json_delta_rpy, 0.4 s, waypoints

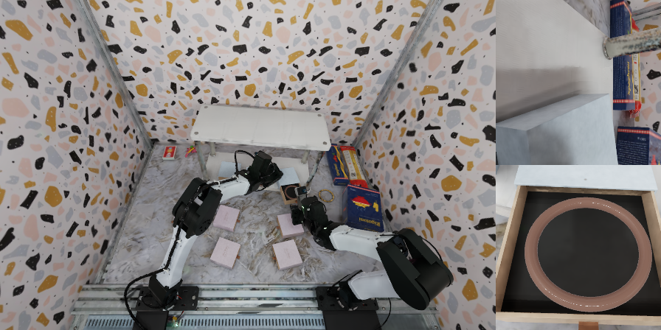R 326 -171 73, 79 15 -60, 21 -98 3, 43. L 466 -112 113, 51 -70 -50, 0 -59 81, 4. Camera -117 52 870, 64 -2 -77, -1 -100 2

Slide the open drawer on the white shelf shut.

{"right": {"position": {"x": 67.7, "y": 11.8, "z": 17.8}, "rotation": {"roll": 2.6, "pitch": -3.1, "yaw": -1.3}, "grip": 0.46}, "left": {"position": {"x": -6.9, "y": 7.4, "z": -28.3}, "rotation": {"roll": 3.0, "pitch": 3.3, "yaw": 0.1}}}
